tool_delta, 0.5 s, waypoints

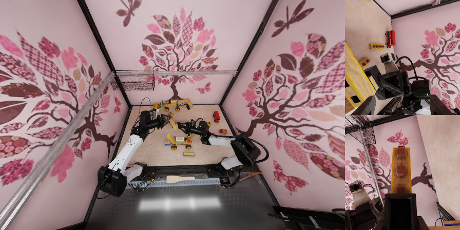R 67 667 440, -93 8 37, -2 97 -25, 31. L -27 569 431, 83 26 50, 34 -94 -8, 58. Camera 871, 0 77 64, 100 0 0

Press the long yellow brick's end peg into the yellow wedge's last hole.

R495478498509497492469 L488436498484488459499
